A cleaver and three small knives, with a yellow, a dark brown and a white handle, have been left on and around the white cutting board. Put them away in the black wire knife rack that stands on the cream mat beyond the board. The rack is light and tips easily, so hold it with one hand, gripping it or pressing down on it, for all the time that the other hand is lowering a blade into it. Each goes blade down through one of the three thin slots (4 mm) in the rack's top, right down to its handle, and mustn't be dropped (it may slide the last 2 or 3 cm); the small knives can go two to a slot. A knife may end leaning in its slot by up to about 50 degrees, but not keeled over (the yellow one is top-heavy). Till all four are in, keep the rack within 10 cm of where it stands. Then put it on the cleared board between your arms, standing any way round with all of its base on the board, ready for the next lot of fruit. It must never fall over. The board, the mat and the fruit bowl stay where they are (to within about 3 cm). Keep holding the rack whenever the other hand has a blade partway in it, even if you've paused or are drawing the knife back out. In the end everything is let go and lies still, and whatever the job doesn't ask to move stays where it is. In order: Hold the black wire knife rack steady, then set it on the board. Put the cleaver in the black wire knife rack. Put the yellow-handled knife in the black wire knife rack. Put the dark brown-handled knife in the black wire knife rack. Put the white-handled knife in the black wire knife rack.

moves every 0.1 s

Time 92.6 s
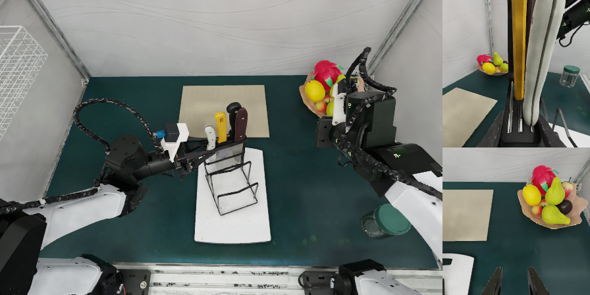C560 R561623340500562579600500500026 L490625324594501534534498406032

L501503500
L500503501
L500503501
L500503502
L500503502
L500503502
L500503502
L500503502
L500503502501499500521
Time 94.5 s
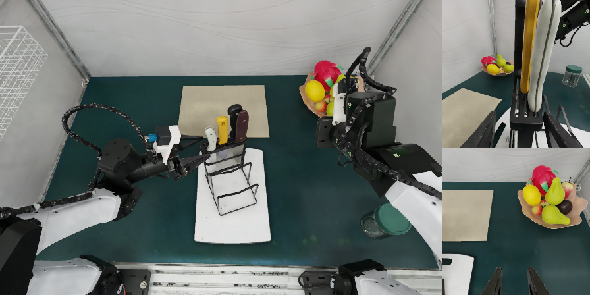C560 R561623340500562579600500500026 L485624323593499537537501407051

L467500487499503501500
L471506491497504501500
L474509494496505501500
L482510495496505501500
L488509495496505500500
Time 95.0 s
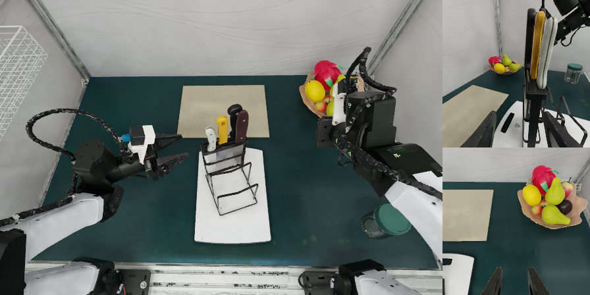C560 R561623340500562579600500500026 L473623323592499538539503408051

L496509494496505500500
L498509495496505500500
L499507495497504500500
L499506496497503500500
L499506497497502500500
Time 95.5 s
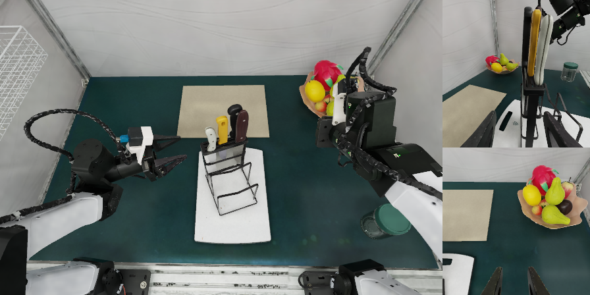C560 R561623340500562579600500500026 L473624322593499536536502407051

L499506497497502500500
L499506498497501500500
L500504498
L500502499
hold
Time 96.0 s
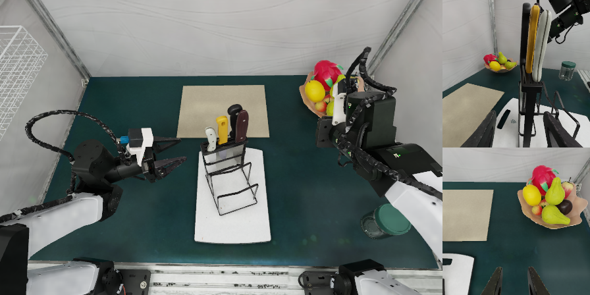C560 R561623340500562579600500500026 L472625321594500534534501406051

hold
hold
hold
hold
hold
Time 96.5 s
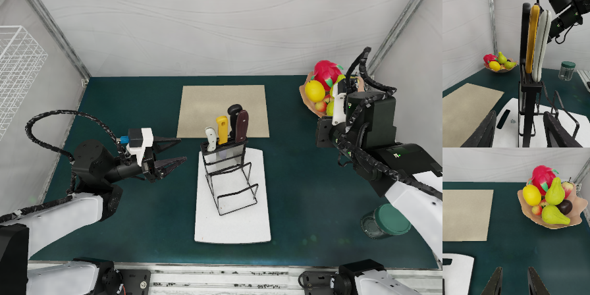C560 R561623340500562579600500500026 L472625321594500534534501406051

hold
hold
hold
hold
hold
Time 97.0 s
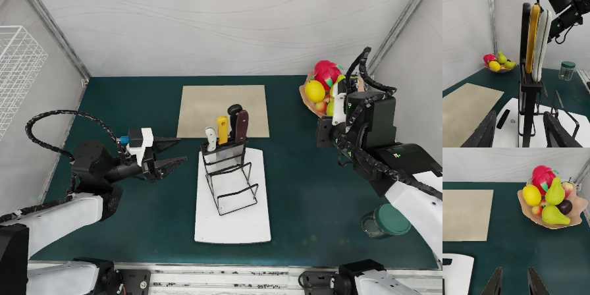C560 R561623340500562579600500500026 L472625321594500534534500406051

done
